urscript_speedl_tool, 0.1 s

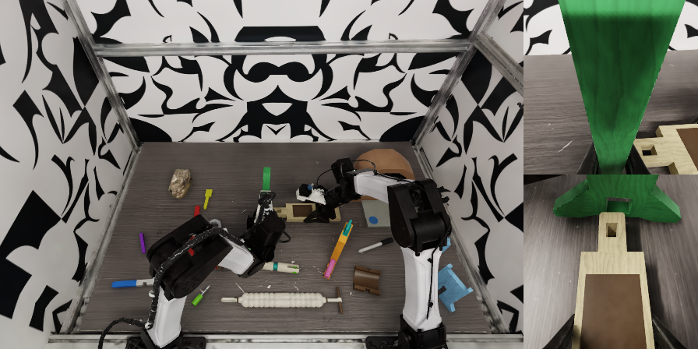R 147 855 533, -70 71 0, 0 1 100, 60. L 8 801 515, 3 30 95, 100 2 -4, 20. Camera 882, 0 78 63, 100 0 0

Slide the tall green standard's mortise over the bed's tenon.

speedl(in_tool([0.000, 0.000, 0.000, 0.00, 0.00, 0.00]), a=5) # right
rq_move(124) # right
speedl(in_tool([-0.022, 0.010, -0.008, 0.04, -0.03, 0.03]), a=5) # left
rq_move(240) # left
